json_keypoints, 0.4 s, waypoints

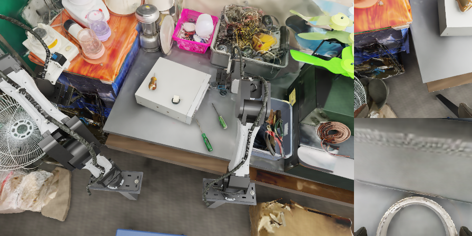R 593 -237 28, 79 0 -61, 0 -100 1, 92. L 236 387 282, 53 -21 -82, -34 -94 2, 92. Camera -156 -18 884, 47 3 -88, 9 -100 2
{"right": {"points": [497.3, -237.3, 101.0, 592.4, -181.2, 27.7, 592.8, -293.5, 28.3]}, "left": {"points": [172.6, 412.6, 380.2, 216.9, 334.7, 282.7, 255.2, 440.2, 280.4]}}

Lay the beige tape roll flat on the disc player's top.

{"right": {"points": [492.7, -237.9, 93.8, 587.2, -185.0, 19.4, 586.7, -292.3, 19.7]}, "left": {"points": [172.5, 412.5, 380.2, 216.8, 334.4, 282.6, 255.3, 440.5, 280.5]}}
